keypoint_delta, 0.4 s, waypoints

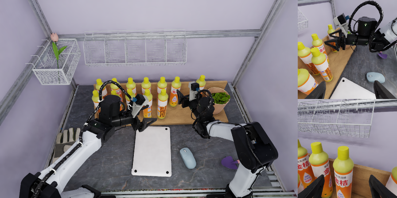R 185 670 616, -35 -2 94, 94 0 35, 73. L 3 604 419, 87 29 41, 43 0 -90, 76. Camera 898, 0 77 64, 100 0 0

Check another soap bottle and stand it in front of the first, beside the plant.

R498522493492535491498535499 L499499501503500492501502502
